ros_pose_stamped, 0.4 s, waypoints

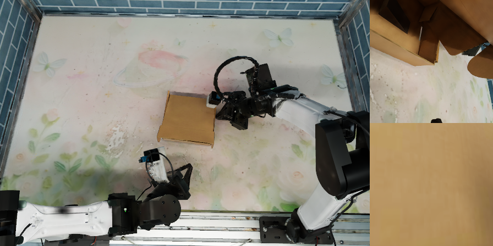R 334 -99 29, 6 63 -78, 99 -13 -3, 0. L 152 0 101, 72 -55 -43, -1 -63 78, 0. Camera 0 9 839, 36 0 -93, 2 -100 0
right_pose: {position: {x: 0.3336, y: -0.0989, z: 0.0293}, orientation: {x: -0.713, y: -0.617, z: -0.241, w: 0.231}}
right_gripper: {position: 0.0000}
left_pose: {position: {x: 0.1519, y: -0.0004, z: 0.1013}, orientation: {x: 0.830, y: 0.164, z: 0.354, w: 0.399}}
left_gripper: {position: 0.0000}

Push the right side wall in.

right_pose: {position: {x: 0.3224, y: -0.1005, z: 0.0777}, orientation: {x: -0.710, y: -0.618, z: -0.247, w: 0.230}}
left_pose: {position: {x: 0.1522, y: -0.0002, z: 0.1011}, orientation: {x: 0.829, y: 0.164, z: 0.355, w: 0.399}}
left_gripper: {position: 0.0005}
